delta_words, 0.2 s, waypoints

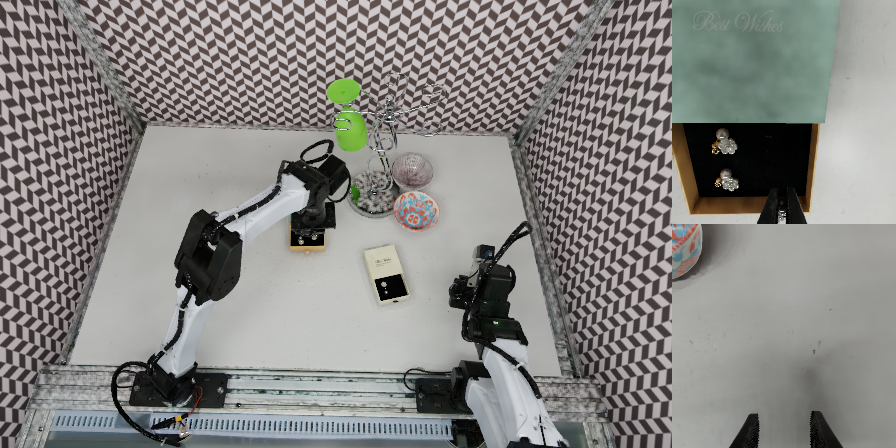R 328 897 343, 13 72 68, 98 0 -19, 30. L -31 902 478, 3 100 9, 100 -4 5, 6. Camera 962, 2 88 48, 100 -2 0

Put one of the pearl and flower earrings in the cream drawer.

R right 0 open 1 L right 43 up 25 near 29 ccw 2 tipright 3 close 3
